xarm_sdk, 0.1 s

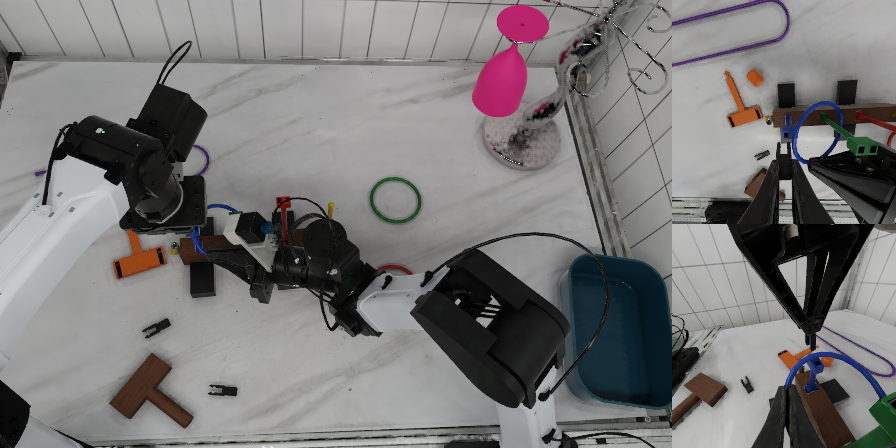R 292 130 119, 20 97 -13, 97 -22 -9, 6. L 327 177 167, 20 0 -98, 5 -100 1, 12. Camera 0 11 849, 42 -7 -90, -3 -100 6
right.set_servo_cartesian([292.3, 130.3, 118.9, -143.2, -81.0, 41.0])
right.set_gripper_position(57)
left.set_servo_cartesian([327.3, 176.9, 166.9, 179.5, -11.6, 3.1])
left.set_gripper_position(113)

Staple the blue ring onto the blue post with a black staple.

right.set_servo_cartesian([293.5, 129.3, 116.7, -143.5, -80.7, 40.9])
right.set_gripper_position(0)
left.set_servo_cartesian([330.9, 171.8, 169.8, 178.6, -12.4, 3.3])
left.set_gripper_position(2)
